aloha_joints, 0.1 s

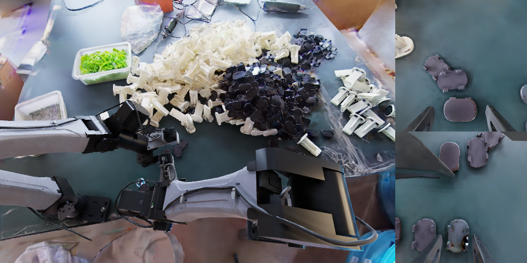R joints 89 104 59 -36 30 72, 85 22 23, 49 13 -86, 24 -97 -1, 41. L joints -43 81 35 -13 19 30, 191 65 35, 13 -55 -82, -98 -21 -1, 63. Camera -50 -91 632, 48 8 -87, 9 -99 -4
[-0.752, 1.422, 0.603, -0.220, 0.334, 0.520, 0.69, 1.554, 1.810, 1.035, -0.623, 0.521, 1.263, 0.45]

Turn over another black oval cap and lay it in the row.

[-0.762, 1.464, 0.640, -0.252, 0.297, 0.536, 0.69, 1.555, 1.720, 1.037, -0.627, 0.518, 1.264, 0.45]
